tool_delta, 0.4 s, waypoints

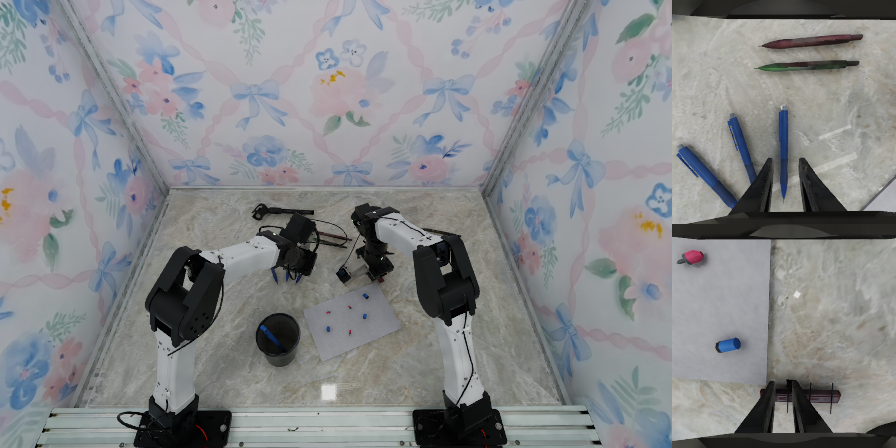R 118 870 513, 2 100 -2, -48 3 88, 19. L -84 850 540, 16 90 41, 94 0 -35, 28. Camera 888, 1 78 63, 100 -1 0

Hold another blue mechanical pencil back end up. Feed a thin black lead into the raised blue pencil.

R500504502499500501501 L484498519501495501501
